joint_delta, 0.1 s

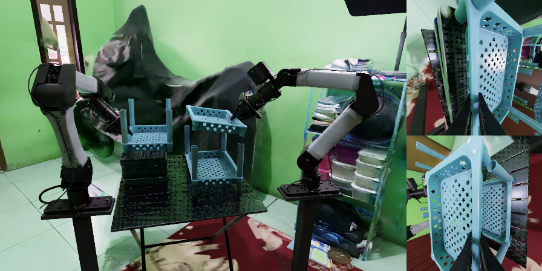R joints 55 56 58 -45 -7 66, 150 -147 243, 31 67 -67, 0 -71 -71, 12. L joints -9 77 60 -53 34 -21, 269 261 164, 20 -60 -78, 2 -79 61, 12. Camera -832 102 504, 94 -13 -31, -13 -99 0

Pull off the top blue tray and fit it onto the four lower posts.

R499487476539494498488 L499501503510514498488
